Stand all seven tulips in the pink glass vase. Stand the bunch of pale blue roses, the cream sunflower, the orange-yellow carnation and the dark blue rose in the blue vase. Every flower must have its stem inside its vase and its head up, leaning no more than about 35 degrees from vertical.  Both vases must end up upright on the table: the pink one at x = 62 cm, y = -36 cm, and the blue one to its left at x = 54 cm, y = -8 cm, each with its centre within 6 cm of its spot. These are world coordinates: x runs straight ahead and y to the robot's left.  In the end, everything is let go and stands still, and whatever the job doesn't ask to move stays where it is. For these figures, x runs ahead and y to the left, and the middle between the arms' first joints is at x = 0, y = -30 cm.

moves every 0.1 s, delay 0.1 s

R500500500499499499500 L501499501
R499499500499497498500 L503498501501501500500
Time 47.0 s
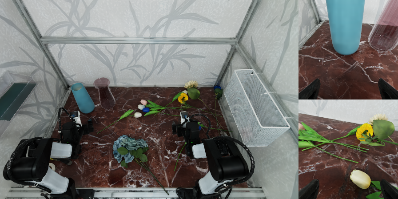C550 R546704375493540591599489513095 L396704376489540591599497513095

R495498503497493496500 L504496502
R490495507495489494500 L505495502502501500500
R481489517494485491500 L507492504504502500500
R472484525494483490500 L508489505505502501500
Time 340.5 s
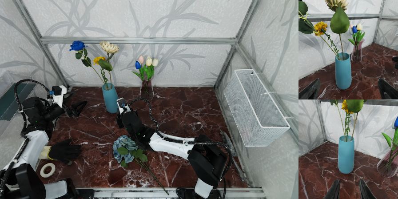C550 R462661364454522586588497548028 L413647375565509575576498435095

R516533466488494492500
R521539460486493489500
R516534468488494491500
R516533468488494491505
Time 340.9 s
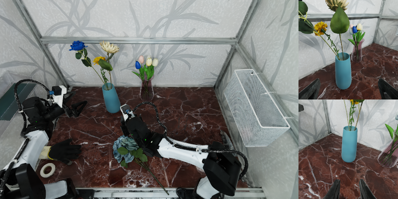C550 R467663355450530581584496554028 L413647375565509575576498435095

R518537466487494490505
R522543459486493488500
R518537468488495490500
R518537468488495490500
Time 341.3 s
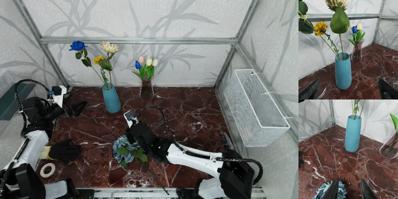C550 R472667345447539575581496559033 L413647375565509575576498435095

R519540467487494490500
R523546460486493488500
R519540468488495490500
R519540469488495490505
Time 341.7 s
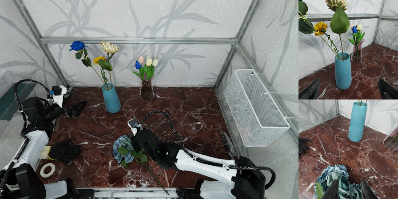C550 R478672336445547569577496564033 L413647375565509575576498435095

R520543468487495489505
R524549462486493487500
R519542469488495489500
R519544471488495489500
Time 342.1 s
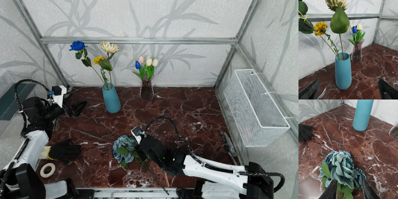C550 R483678327444556561573497569037 L413647375565509575576498435095

R519548471488495489500
R521553467487495489500
R518545472489496490500
R514542478490497491500
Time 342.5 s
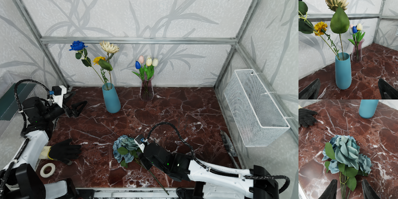C550 R487687319445564553569499573037 L413647375565509575576498435095

R511539483492498492500
R511540485493499493500
R510537486494499494500
R507531489494499495500
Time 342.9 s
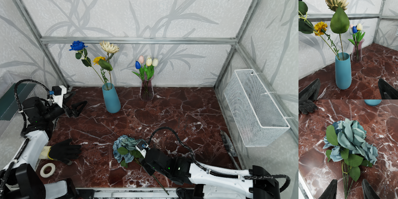C550 R489694315447569549567499574037 L413647375565509575576498435095

R505525491495499496500
R504523492496499497500
R505525491496499496500
R506526491496500496500
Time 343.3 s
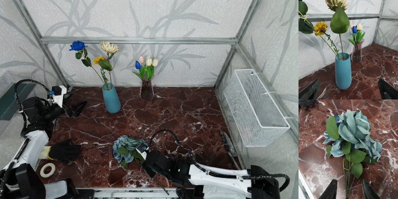C550 R490697314446570548566500575037 L413647375565509575576498435095

R506525491495500496500
R506523493496500496500
R506521494496500495500
R506519495497500496500
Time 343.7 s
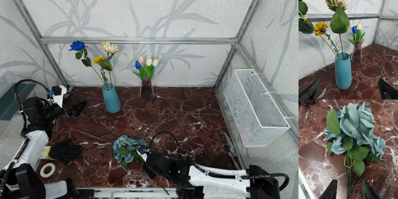C550 R490699313446570547566500575037 L413647375565509575576498435095

R505518495497500496500
R505518495497500495500
R505518495497500495500
R505517496497500496500
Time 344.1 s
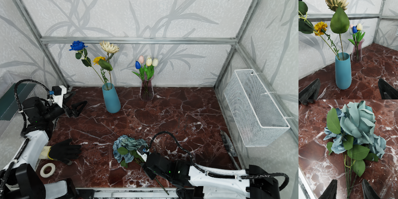C550 R490700313446571546565500576037 L413647375565509575576498435095

R505512497497501497500
R502505499
hold
hold
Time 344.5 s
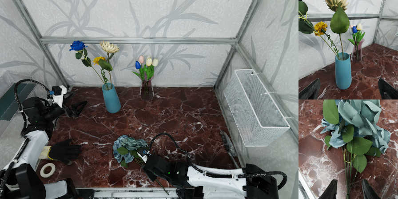C550 R491703312449573545566501575037 L413647375565509575576498435095

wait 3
R498501501
R496502502
R491508506
R486511509
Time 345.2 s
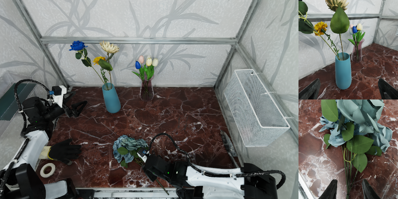C550 R491705312450575544566500575037 L413647375565509575576498435095

R481514512
R479513514502500503500
R480509514503501504500
R481505513503500504500
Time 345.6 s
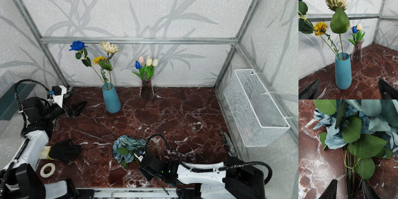C550 R487713314452577543566500575037 L413647375565509575576498435095

R483501512503500505500
R484499512503500505500
R486497510503499504500
R487497510503499504500
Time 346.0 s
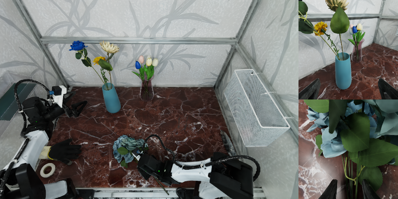C550 R484716316452576543567500574037 L413647375565509575576498435095

R488497510503499503500
R489499509503499503500
R489500509502499502500
R491498508502499502500
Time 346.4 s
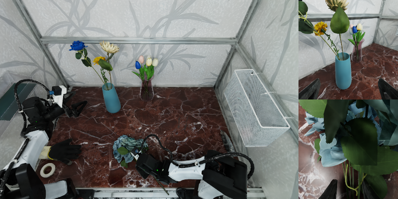C550 R482717317451575543567501575037 L413647375565509575576498435095

R493496507502500502500
R495495505502500502500
R496495504
R496496504
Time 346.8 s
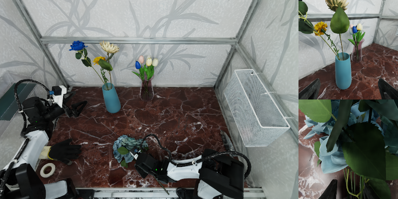C550 R481718318450575544567501574037 L413647375565509575576498435095

R496496504
R497496504
R498497503
R499499502
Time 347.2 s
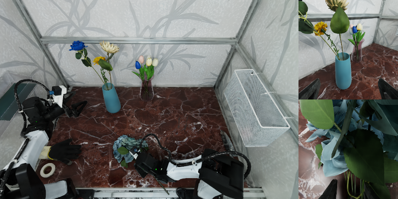C550 R480717319449574544567501575037 L413647375565509575576498435095

hold
hold
hold
hold
R501500500501500500463
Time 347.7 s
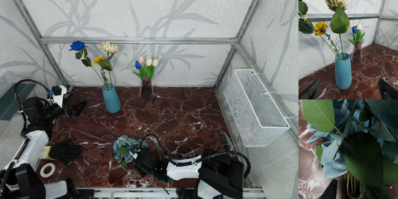C550 R480717319449574544566501575037 L413647375565509575576498435095

R501500501501500500463
R501500500500500500484
R505504499
R505504499
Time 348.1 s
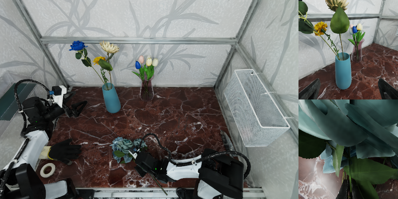C550 R479715319447572545566501575003 L413647375565509575576498435095

R505504499
R505502499
R504500498
R504493498
R503485498
R501469499
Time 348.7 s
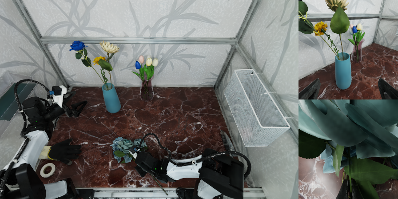C550 R480715319449574544566501575003 L413647375565509575576498435095

R496454500
R491441501
R490436500
R495456499
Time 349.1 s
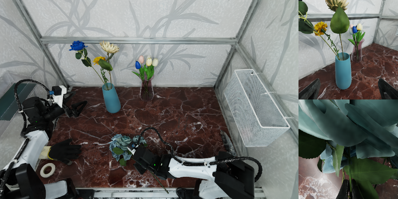C550 R478701320449574544566501575003 L413647375565509575576498435095

R500477498
R503493497
R501494498
R497491499501500503498
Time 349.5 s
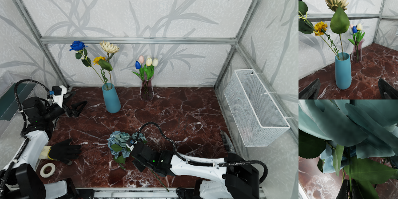C550 R479698320452576543566499575003 L413647375565509575576498435095

R494488500502500504498
R494488500502501505498
R494488501502501505498
R494489501501501504498
